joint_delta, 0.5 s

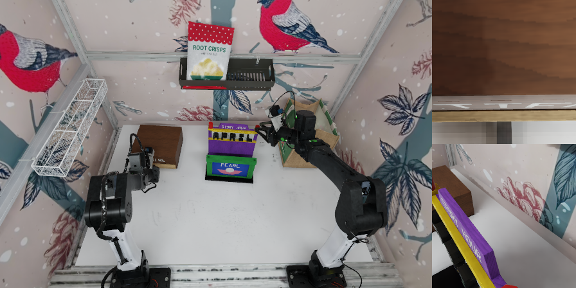R joints 8 100 78 -1 -40 -17, 490 -135 262, 61 73 -31, 77 -64 1, 32. L joints 5 106 49 8 7 9, 436 332 26, 65 -5 -76, -9 -100 -1, 16. Camera -128 72 919, 63 -3 -78, -2 -100 2

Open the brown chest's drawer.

R503515498519508507501 L528387361522524522484
